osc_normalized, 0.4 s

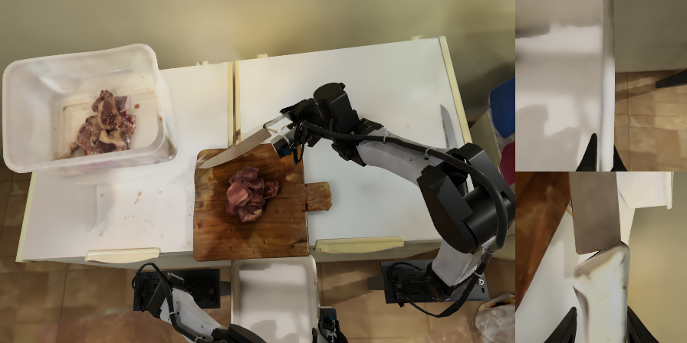R 407 3 116, 49 68 -54, 51 29 81, 40. L -105 -27 -35, 50 18 -85, -1 -98 -22, 5. Camera 3 -15 901, 32 12 -94, -3 -99 -14

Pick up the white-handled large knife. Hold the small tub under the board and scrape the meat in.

[0.004, 0.000, 0.008, 0.007, -0.008, -0.003, 1.00, 0.002, 0.001, -0.001, 0.000, 0.000, 0.000, 1.00]
